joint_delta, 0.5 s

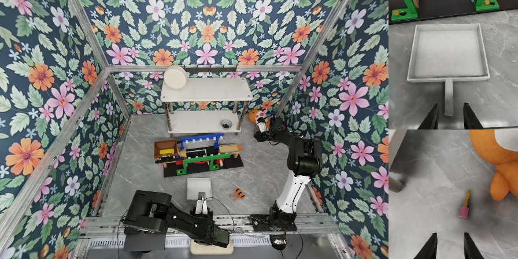R joints -10 117 76 -14 -16 -19, 502 -353 57, 59 16 -79, 24 -97 -2, 32. L joints -101 100 51 -50 -45 -103, 70 46 55, 72 -2 -70, -4 -100 -1, 31. Camera -125 84 908, 63 -1 -78, -2 -100 0

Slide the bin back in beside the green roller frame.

R493531516540520529501 L490519504486506456501
